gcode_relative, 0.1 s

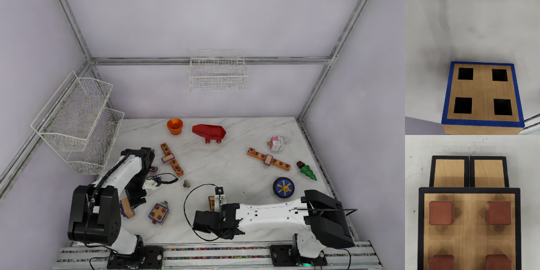R 134 -16 69, 47 -1 -88, 6 -100 4, 87. L 205 352 92, -17 42 -89, -88 -48 -6, 87. Camera -127 62 878, 65 -1 -76, -2 -100 0

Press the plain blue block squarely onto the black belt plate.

T1 G91 G1 X0.0 Y0.0 Z0.0 A0.0 B0.0 C-0.3 S87.7
T2 G91 G1 X-0.6 Y0.9 Z-2.1 A0.1 B0.2 C0.0 S87.6
